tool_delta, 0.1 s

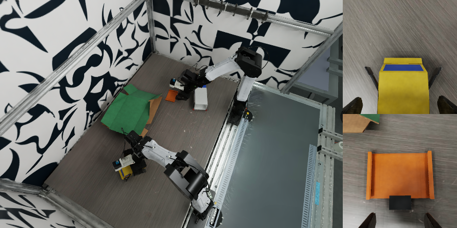R 57 910 668, -47 87 15, 31 0 95, 56. L -205 882 200, -51 81 -29, -49 1 87, 92. Camera 944, 0 87 50, 100 0 0

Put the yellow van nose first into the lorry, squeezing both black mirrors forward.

R500500511501500499499 L498504513498498499501
